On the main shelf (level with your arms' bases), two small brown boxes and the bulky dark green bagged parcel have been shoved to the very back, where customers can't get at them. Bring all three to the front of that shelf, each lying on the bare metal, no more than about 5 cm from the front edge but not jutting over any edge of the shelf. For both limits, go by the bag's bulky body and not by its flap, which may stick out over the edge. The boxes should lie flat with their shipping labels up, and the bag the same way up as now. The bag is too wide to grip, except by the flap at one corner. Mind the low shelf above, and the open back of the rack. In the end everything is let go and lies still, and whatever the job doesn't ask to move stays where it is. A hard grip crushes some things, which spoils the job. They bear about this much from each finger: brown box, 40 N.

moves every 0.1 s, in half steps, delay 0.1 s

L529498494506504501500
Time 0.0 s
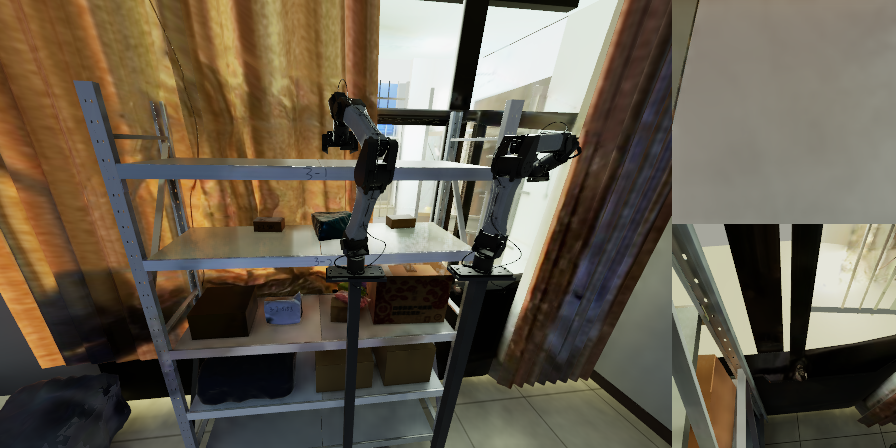C519 R699533513499556583600501501092 L503507510498556583600498504092

L557496490511510502500
L578488480517512503500
L578480474521510502500
L574482473520508500500
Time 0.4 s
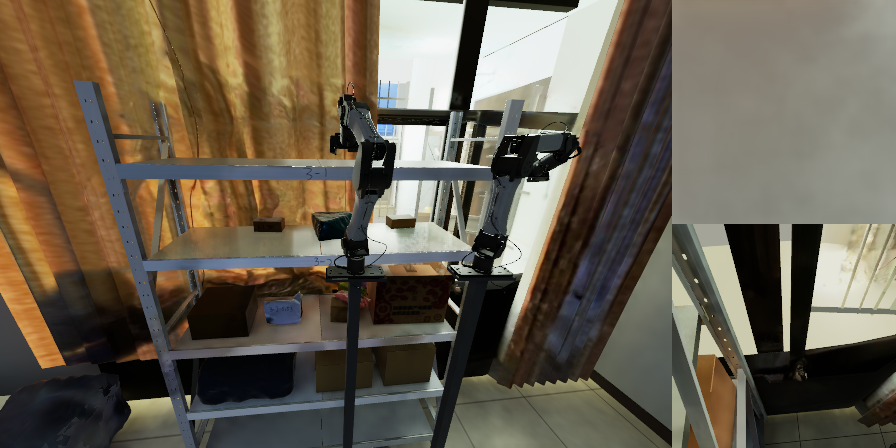C519 R699533513499556583600501501092 L514507509505552585600500494092

L545490483514500499500
L543494483514500497500
L552494483518502498500
L557492478518506498500
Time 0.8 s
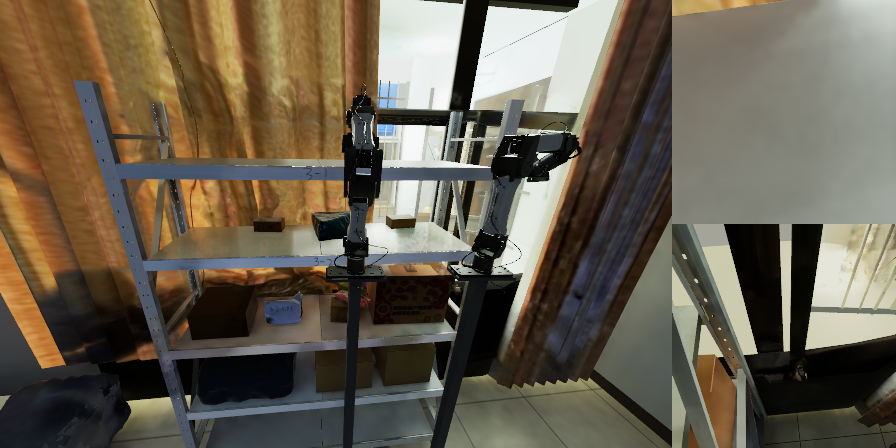C519 R699533513499556583600501501092 L526506505513544589599502484092

L556488472520504496500
L556490474522502496500
L545492479520500496500
L538494476518498496500
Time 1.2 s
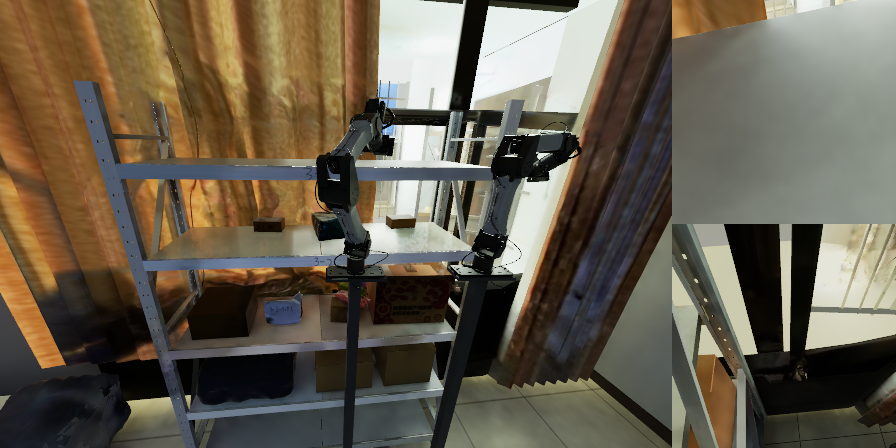C519 R699533513499556583600501501092 L541505500525534591596504472092

L543492473520498496500
L542494475518498496500
L539494474518496496500
L541492471518496496500
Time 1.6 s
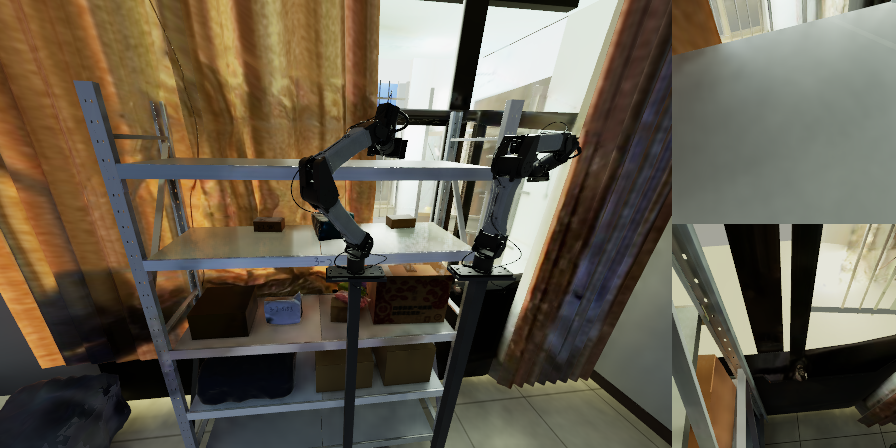C519 R699533513499556583600501501092 L552505494533525591593506464092

L546494466520498496500
L546498464518496496500
L545502462516496499500
L547504462514496499500
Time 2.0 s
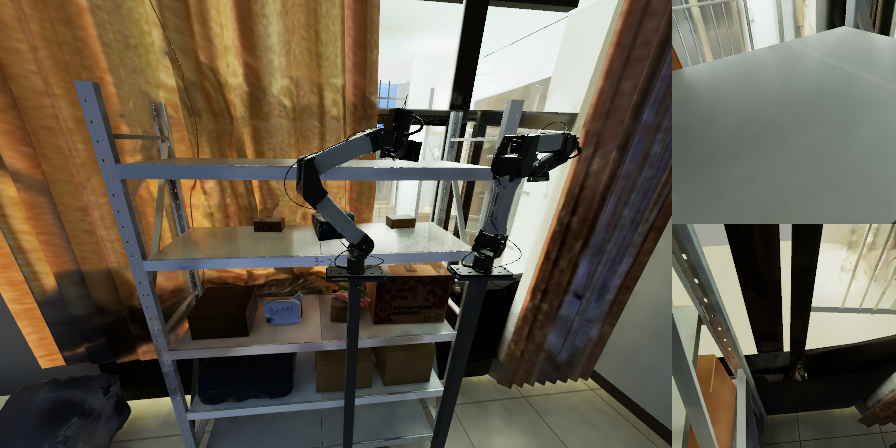C519 R699533513499556583600501501092 L564505487541515590590507458092

L530506476511492502500
L531512473511492504500
L538514468511494502500
L549520459511496502500
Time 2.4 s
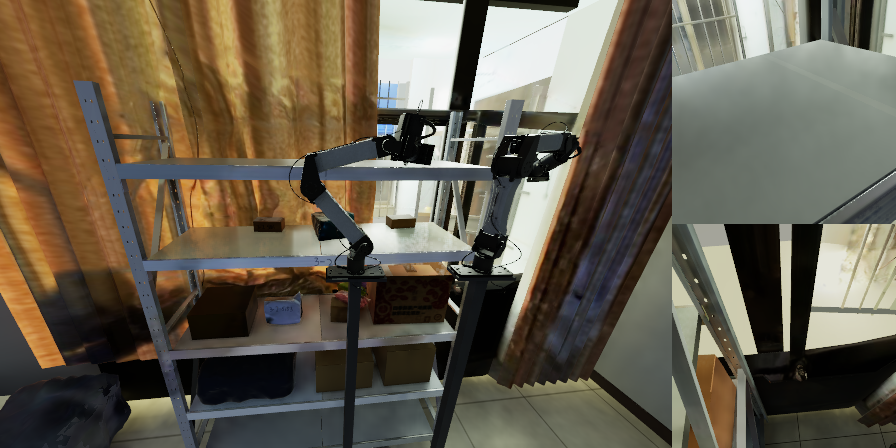C519 R699533513499556583600501501092 L573506481543509590589508456092

L535520470509494504500
L533530473509494504500
L537540472507494505500
L544546466507494505500
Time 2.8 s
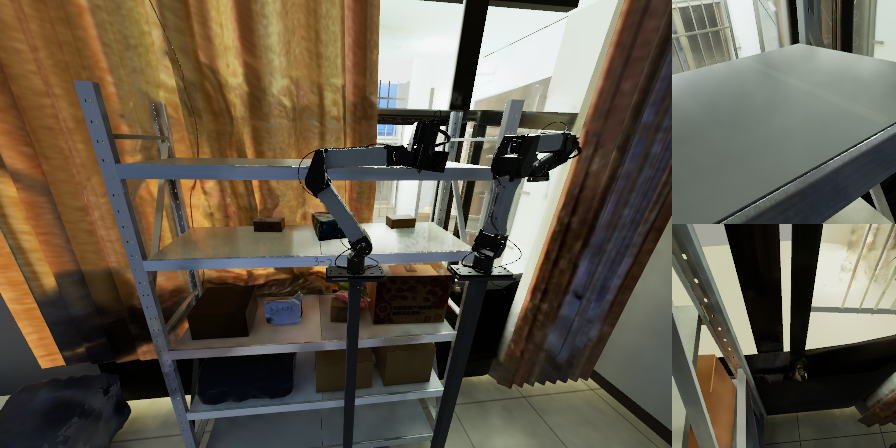C519 R699533513499556583600501501092 L583511474544505589589510455092

L534538477507494507500
L530546486506492507500
L529554492505492503500
L539568490505492503500
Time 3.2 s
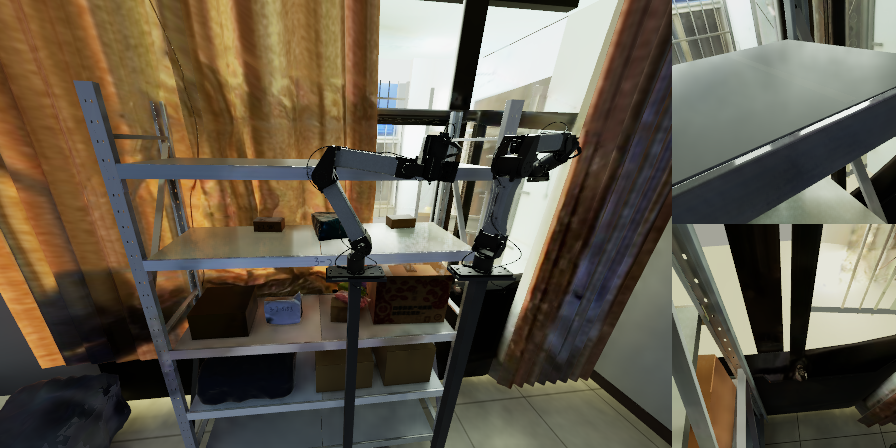C519 R699533513499556583600501501092 L591519471543502590590510457092

L529556492506494507500
L527558503504494509500
L525560513503492504500
L531574520503490504500
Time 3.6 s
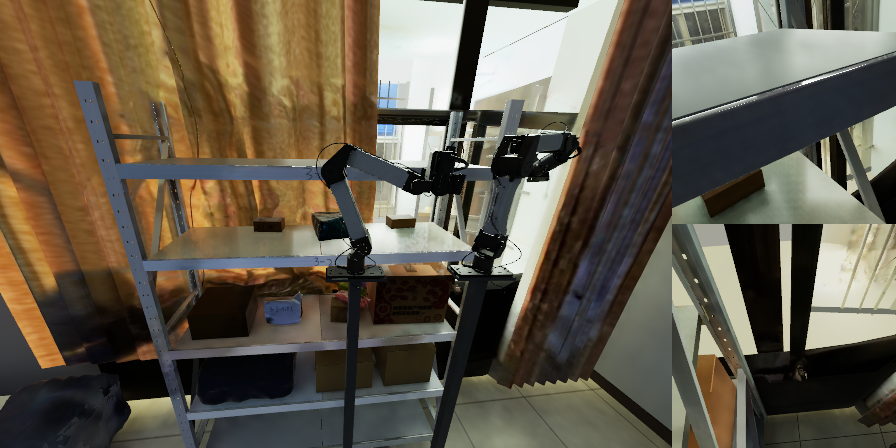C519 R699533513499556583600501501092 L597529470541500591591510459092

L522562518504492507500
L518558529504490507500
L516556540502490502500
L522570549501488506500
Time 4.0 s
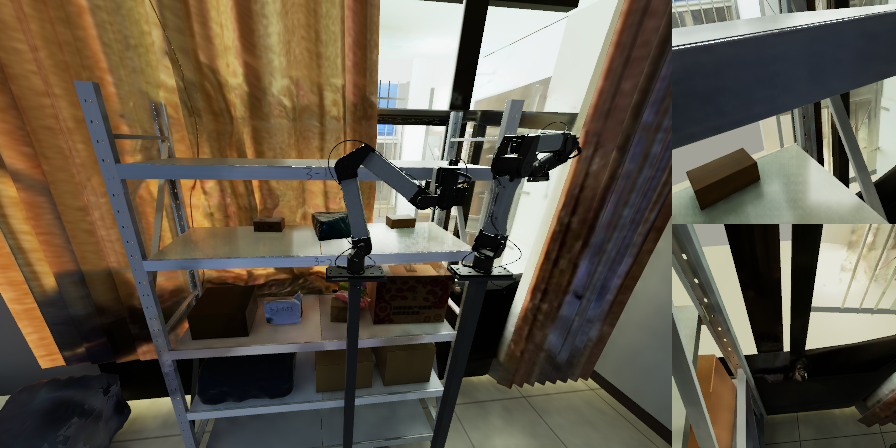C519 R699533513499556583600501501092 L601538473537499593592510463092

L518558537502492508500
L518552539501496504500
L520552547502496500500
L522564557502494502500
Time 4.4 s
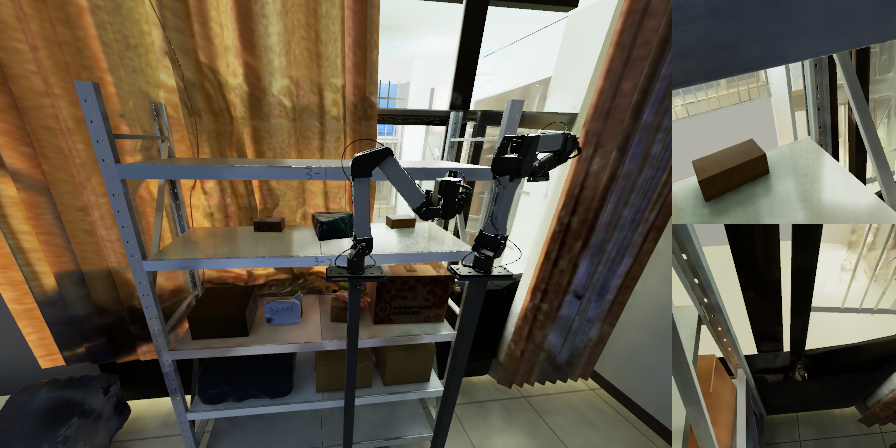C519 R699533513499556583600502501092 L603547480530499595595510470092

L521554543501496506500
L519550545501496506500
L519546551502494500500
L521554563502492500500
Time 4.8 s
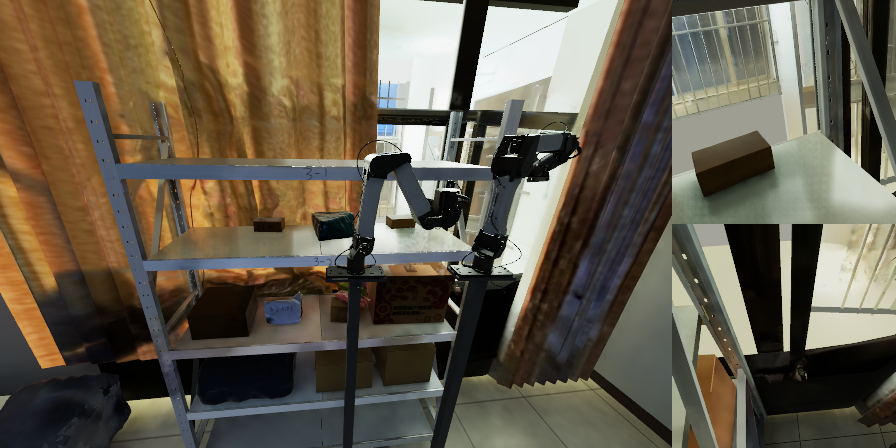C519 R699533513499556583600502501092 L605557488525499597596511475092

L522538549
L529526551504494497500
L534522558504492491500
L534538568505488495500
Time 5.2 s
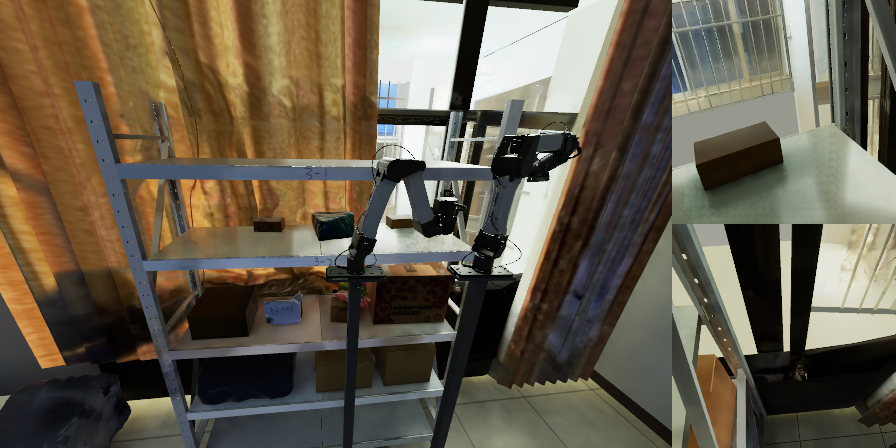C519 R699533513499556583600502501092 L606566496520499598597512481092

L525532554504492497500
L531526553504492497500
L540522557507488494500
L545530568509484492500
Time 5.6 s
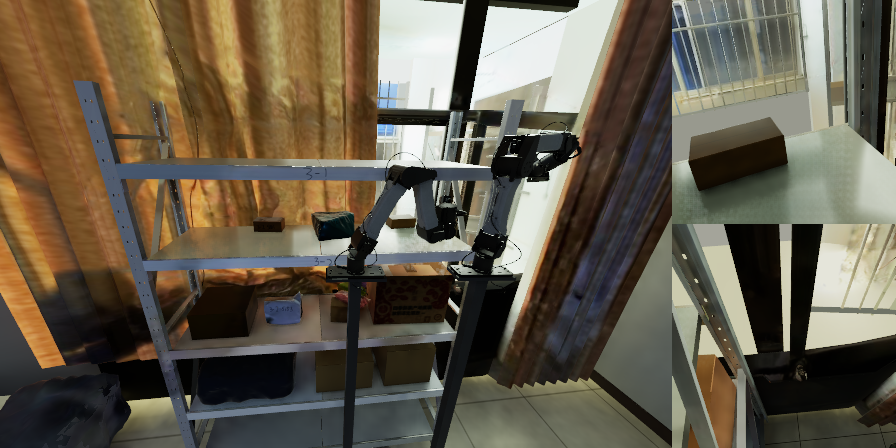C519 R699533513499556583600502501092 L610573505513497599599510488092

L531530553506488499500
L530528555504486499500
L535520560507484494500
L541526571509482492500
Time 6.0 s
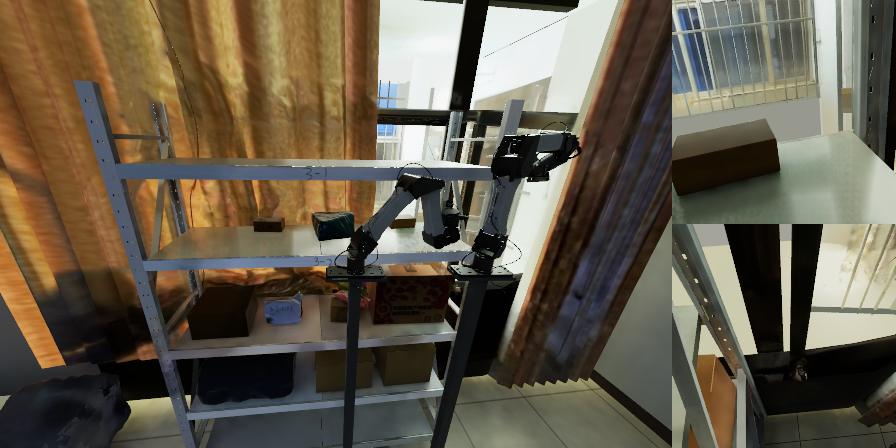C519 R699533513499556583600502501092 L617578514506493600599508494092

L526526556506484499500
L519518561506488499500
L519506572507490496500
L522504587509494494500
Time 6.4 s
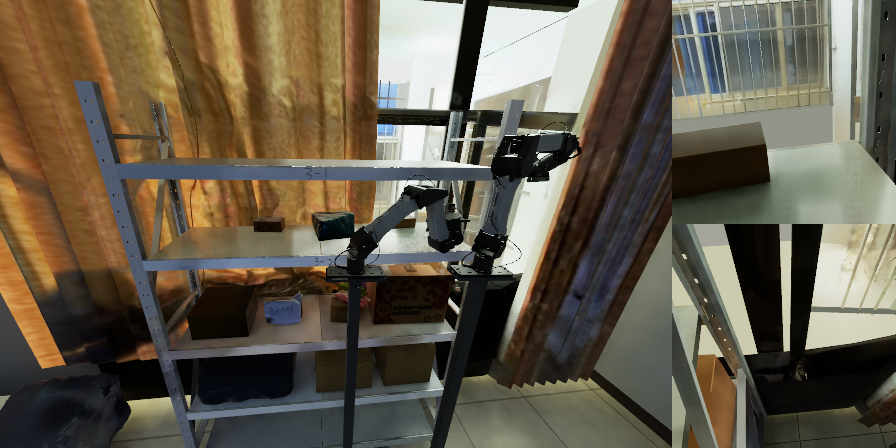C519 R699533513499556583600502501092 L622583523499490599600506502092

L518506570507498496500
L516502568508506500500
L517494574510512500500
L516488589512514500500
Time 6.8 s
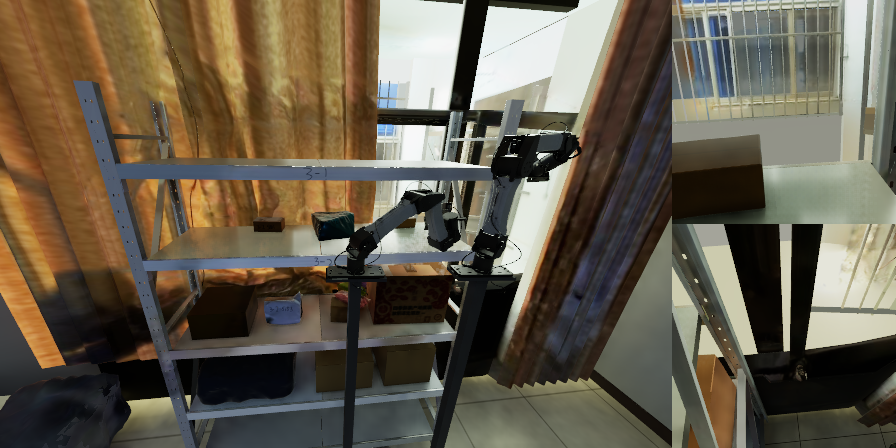C519 R699533513499556583600502501092 L623584534495487599600504505092

L513490575510514498500
L513488573510518498500
L515484574511524496500
L516480587511528496500
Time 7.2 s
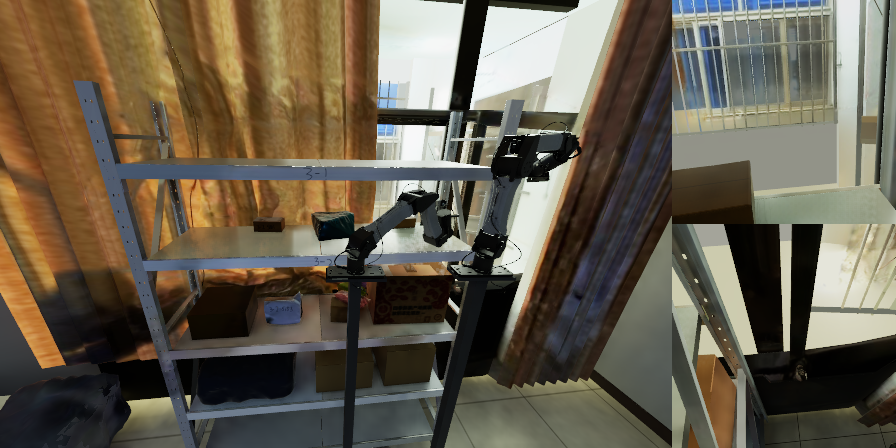C519 R699533513499556583600502501092 L623582547499484599600505502092

L512486571509524496500
L512484571509530494500
L519484572507536496500
L519480584507542496500
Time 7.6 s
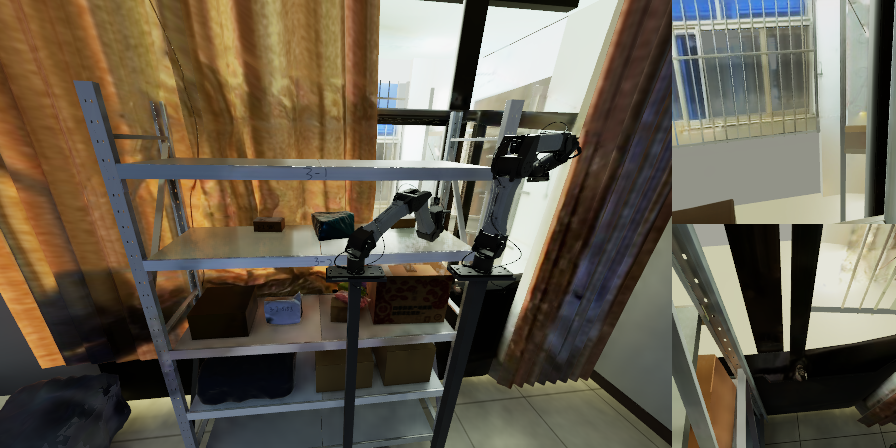C519 R699533513499556583600502501092 L623581560511481598599506490092

L515482562507532494500
L517480562507538494500
L523484565505546497500
L527486552505544497500
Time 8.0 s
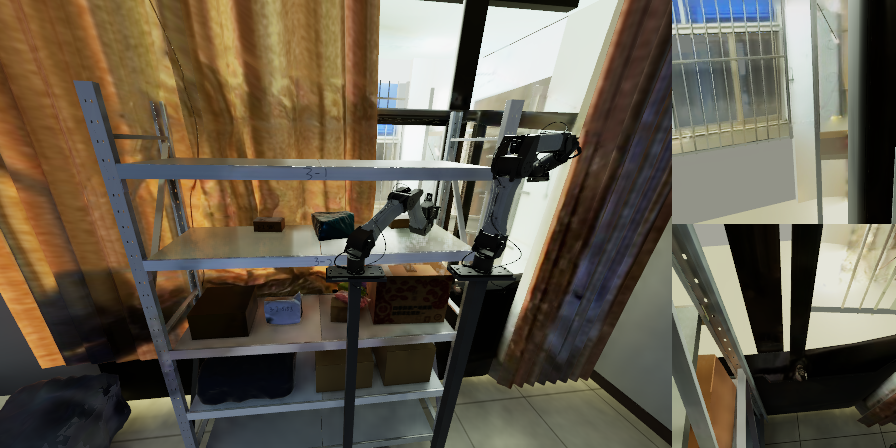C519 R699533513499556583600502501092 L623578572526480595597506475092

L514484556504548497500
L514484556502552500500
L510484551500560502500
L503482544500564502500
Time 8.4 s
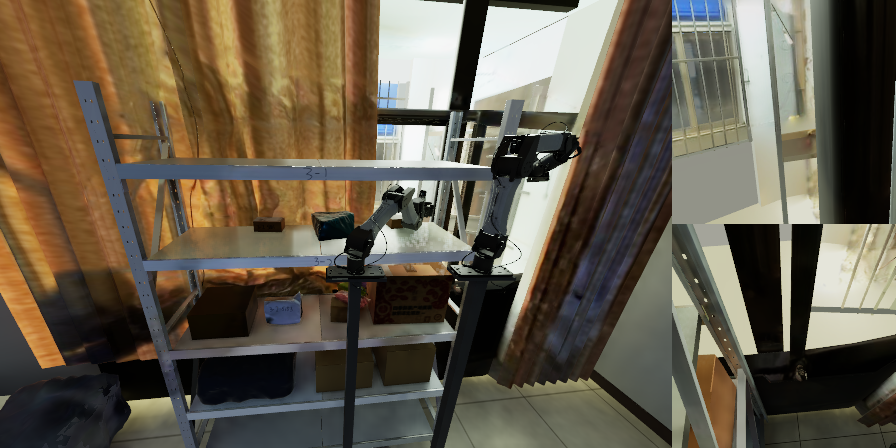C519 R699533513499556583600502501092 L622577582545482588589507456092

L496486529496566503500
L491488518495566503500
L482492504493566506500
L474486493495566505500
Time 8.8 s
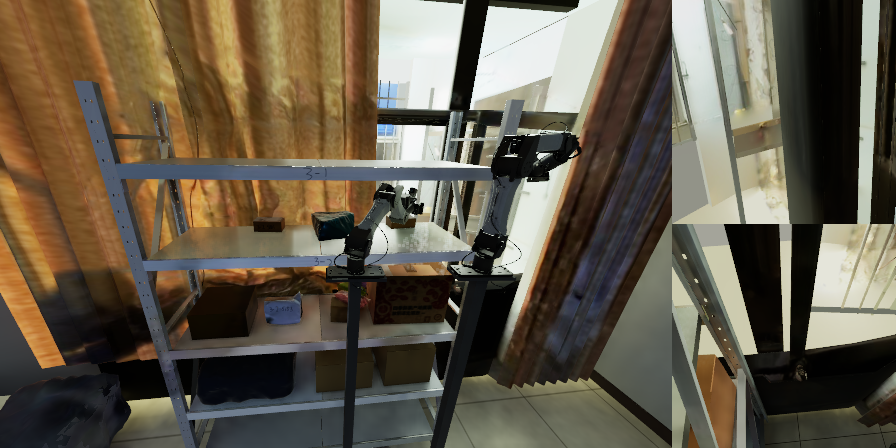C519 R699533513499556583600502501092 L618578588565488575576506435092

L459486480493566507500
L451482469493564507500
L446482456493562507500
L446482446493556507500
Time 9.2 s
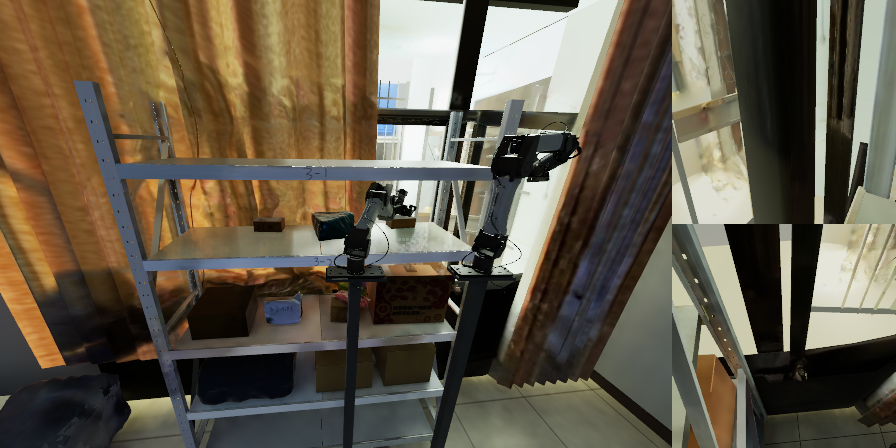C519 R699533513499556583600502501092 L608584589583498555556502417092

L458474445497548507500
L469470447501540504500
L474472452505534503500
L476474460504528501500
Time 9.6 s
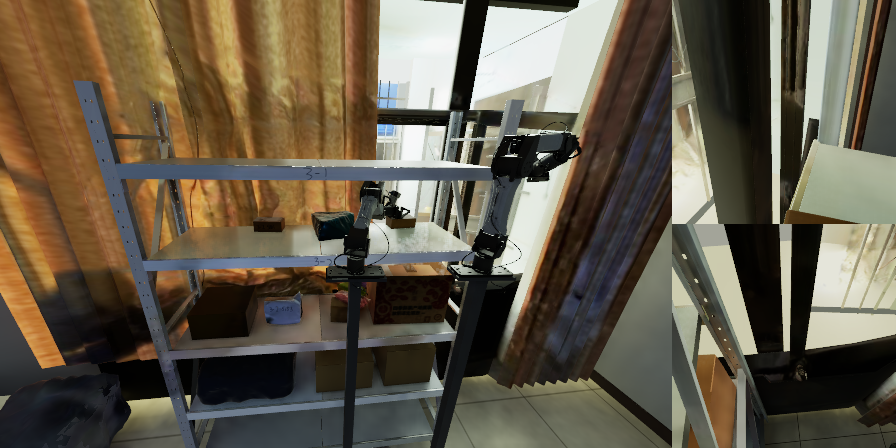C519 R699533513499556583600502501092 L601588582593504537537497407092

L475478468504522501500
L476482474502516502500
L478484480502514502500
L478484484502512502500
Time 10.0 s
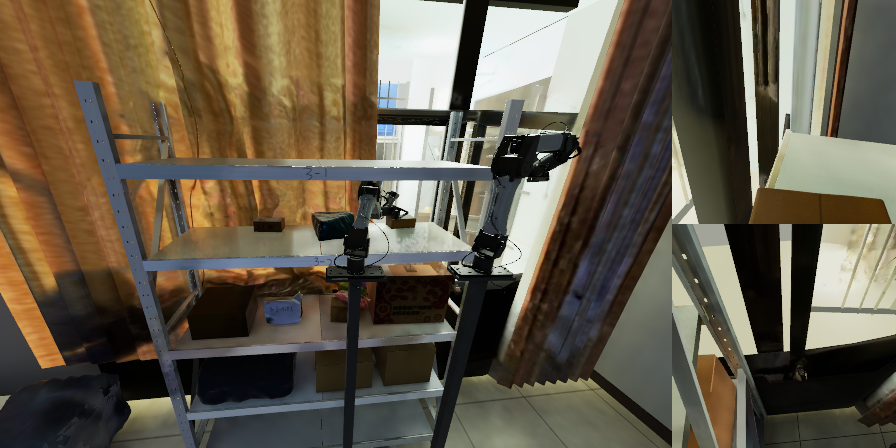C519 R699533513499556583600502501092 L598588578596505528528497404092

L478486484502510502500
L476488484502510502500
L477492486502510502500
L482490489502508502500
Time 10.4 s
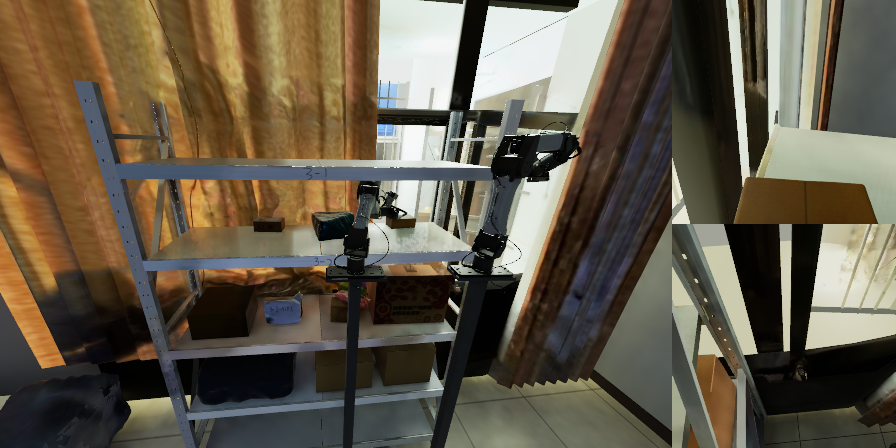C519 R699533513499556583600502501092 L597588576597506524524496403092

L484490493
L487488497
L487486497
L487486497
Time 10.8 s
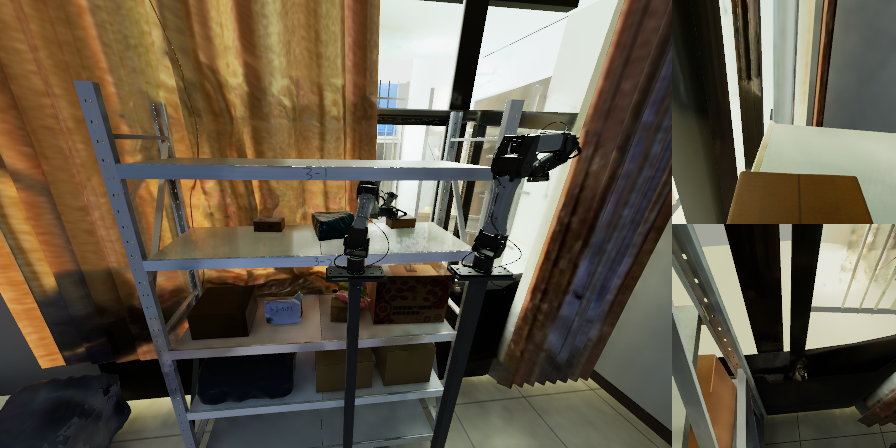C519 R699533513499556583600502501092 L596589575597507522522497403092

L487486498
L490486500
L492488502
L496488501
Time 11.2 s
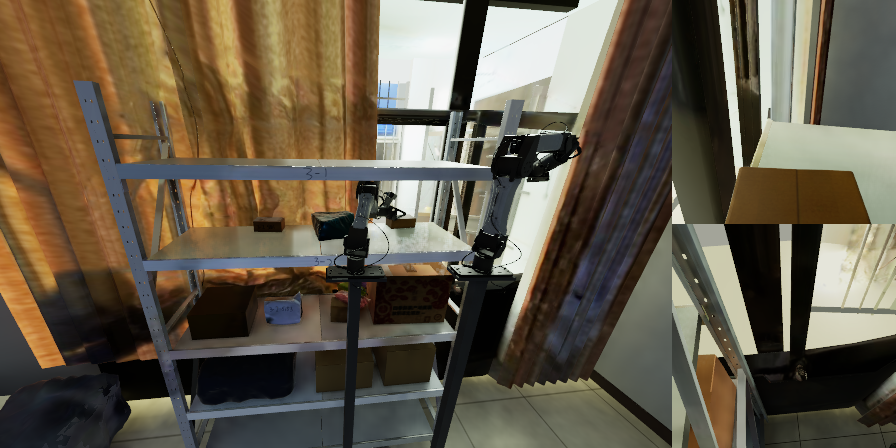C519 R699533513499556583600502501092 L595589575597507521521496402092

L500490500
L502488500
L502488502
L502490502
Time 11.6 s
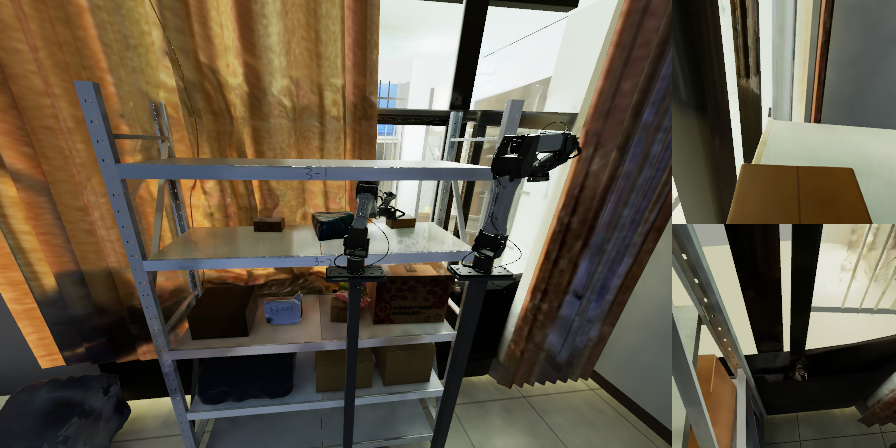C519 R699533513499556583600502501092 L594588575597507521522496402092

L502492502
L502492502
L502492502
L502494502
L502496502
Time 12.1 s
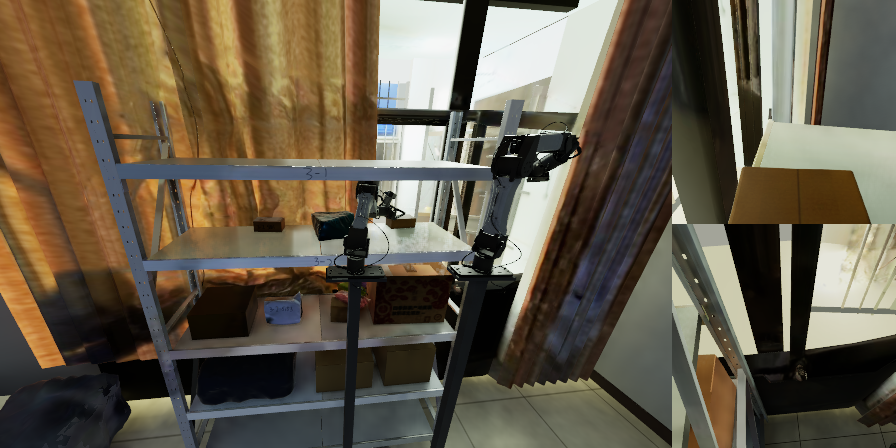C519 R699533513499556583600502501092 L594588575597507521522497402092

L502496502
L502496502
L502496502
L502496502
L502496500
hold
hold
L502496500
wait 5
L499498504490502502500
L497494507482504504500
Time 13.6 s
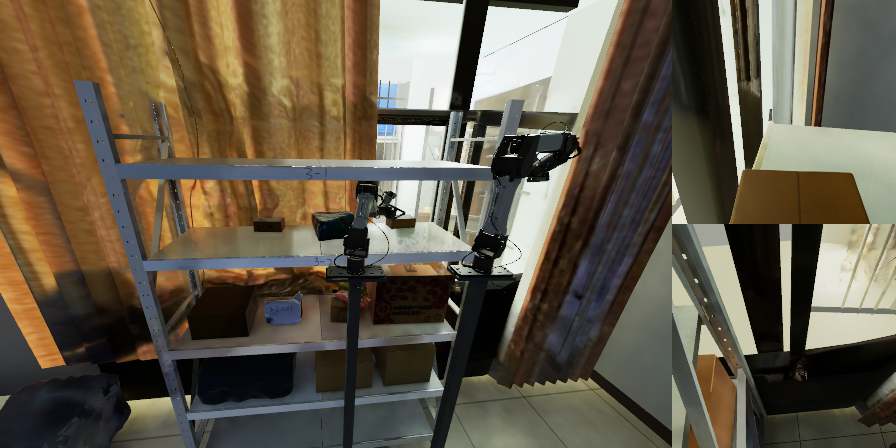C519 R699533513499556583600502501092 L594588575597508521522495402092

L495504503475502505500
L492516500473500506500
L489530494479500508500
L486538491488500511500
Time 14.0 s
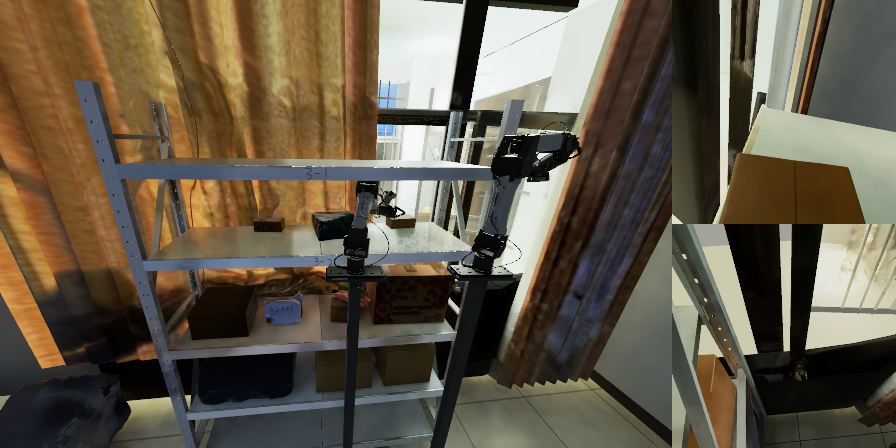C519 R699533513499556583600502501092 L594590575597514519522482404092

L486536491507500513500
L484534493519502514500
L482536493522502516500
L484536493517500513500
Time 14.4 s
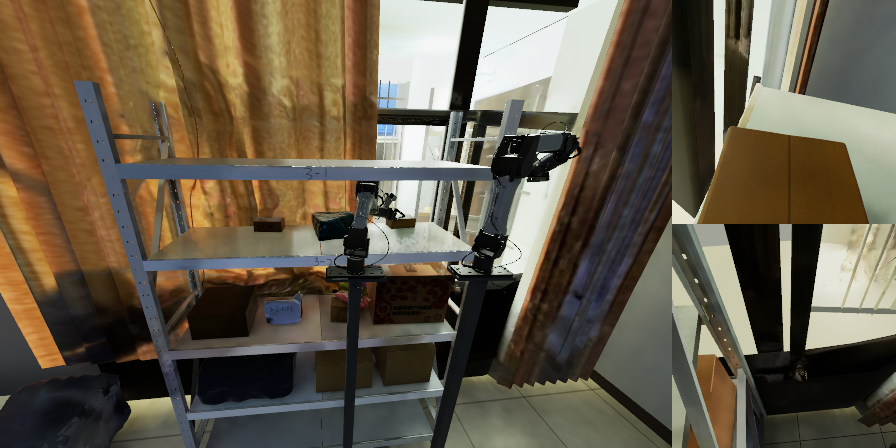C519 R699533513499556583600502501092 L594593573597520517521483404092

L485536495515500511500
L483538495513500512500
L483540495511500512500
L483540497513500512500
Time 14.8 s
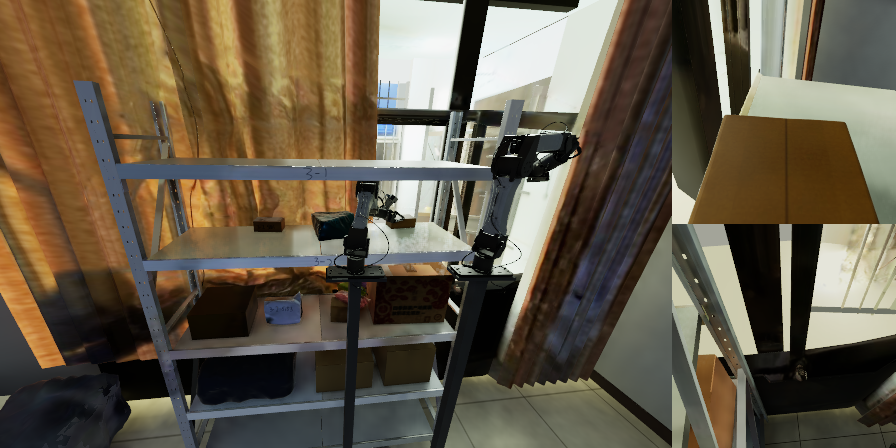C519 R699533513499556583600502501092 L593596573596523517519493402092

L481540498513500512500
L481538498508500511500
L484534499504498507500
L485530499501498506500
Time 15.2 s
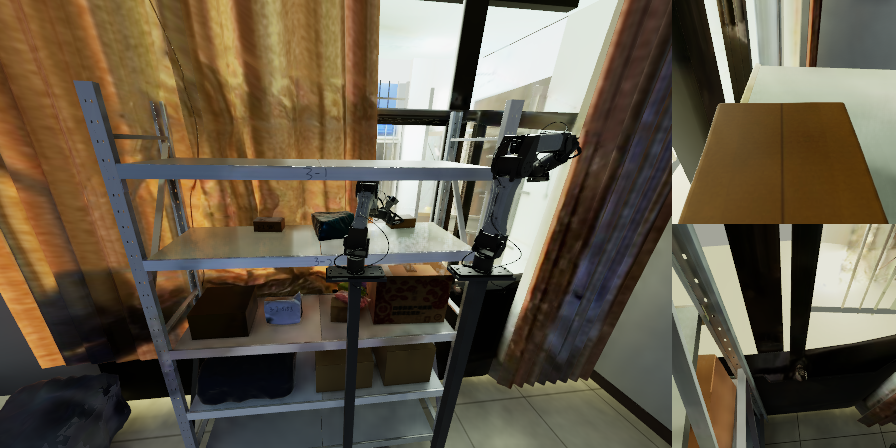C519 R699533513499556583600502501092 L593598572595525517518500402092

L485528499
L487528498
L487526498495496503500
L487526498495496503500
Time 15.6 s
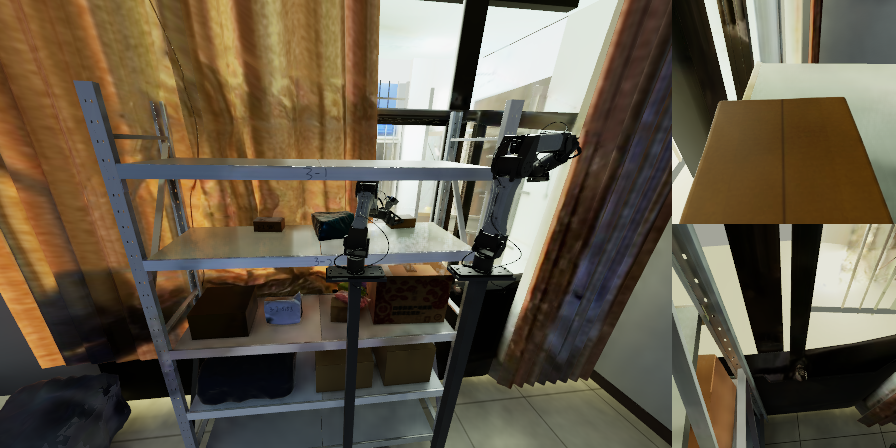C519 R699533513499556583600502501092 L592598572595526518518502402092

L491524496495498503500
L495518497
L499512496
L502510498
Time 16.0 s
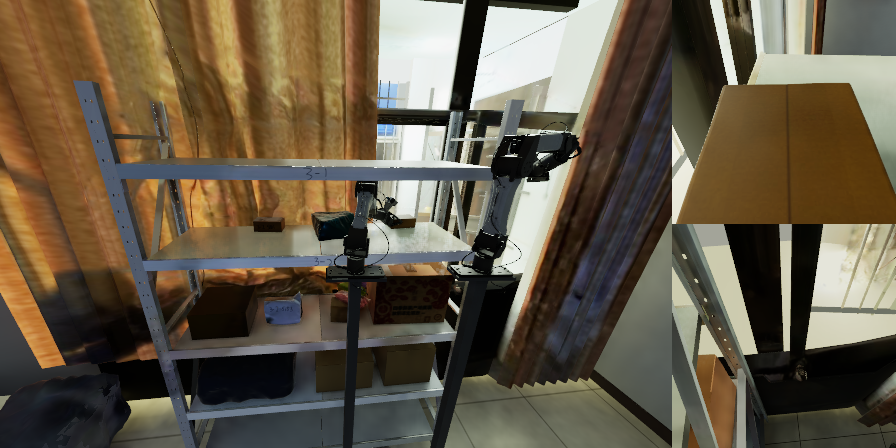C519 R699533513499556583600502501092 L591600572594527519519501402092

L502510498
L502508498
L502508498
L502508498
L502508498
L500508498
L502508498
L500508498
L502508498
L500506498
L500506498
L500506500
L500506500
L500504500
hold
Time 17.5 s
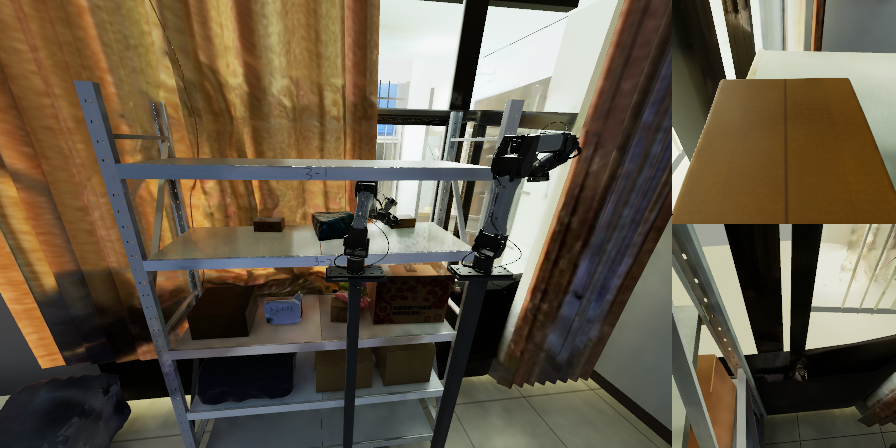C519 R699533513499556583600502501092 L591601572594528519519501402092

hold
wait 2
L502498500500500498494
L502498500500500498494
L500498500500500498489
